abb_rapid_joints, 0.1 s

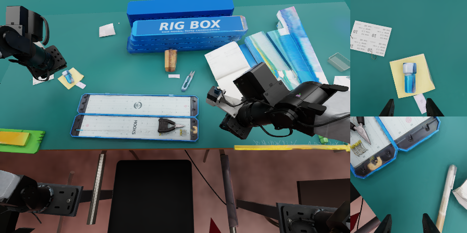R joints 42 94 60 -34 -7 -17, 260 -143 72, 19 34 -92, 86 -51 -1, 39. L joints 0 105 75 -36 -17 -34, 424 455 93, 38 31 -87, 62 -78 0, 40. Camera 57 -23 568, 39 7 -92, 8 -100 -5
T_ROB_R: MoveAbsJ [41.6,93.8,59.6,-34.0,-7.0,-16.6], vmax, fine, tool0;
T_ROB_R: g_MoveTo 38.9;
T_ROB_L: MoveAbsJ [0.5,104.5,74.7,-36.4,-17.4,-34.4], vmax, fine, tool0;
T_ROB_L: g_MoveTo 39.9;

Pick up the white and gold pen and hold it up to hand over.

T_ROB_R: MoveAbsJ [36.9,88.7,55.6,-33.6,-6.1,-14.6], vmax, fine, tool0;
T_ROB_R: g_MoveTo 37.9;
T_ROB_L: MoveAbsJ [0.5,104.9,74.6,-36.3,-17.3,-34.3], vmax, fine, tool0;
T_ROB_L: g_MoveTo 41.2;
